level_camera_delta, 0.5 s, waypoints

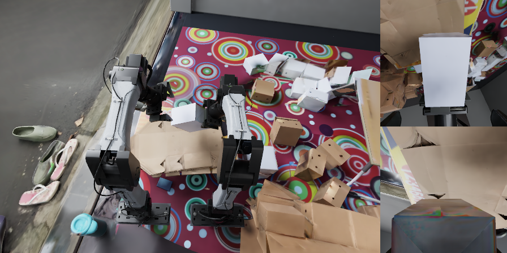R 70 708 467, -42 88 21, -3 22 -97, 69. L -62 602 446, 57 80 20, 3 -26 97, 92. Camera 1067, 2 85 52, 100 -2 0

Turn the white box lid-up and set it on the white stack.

R496487508505501502497 L502499501500500499500
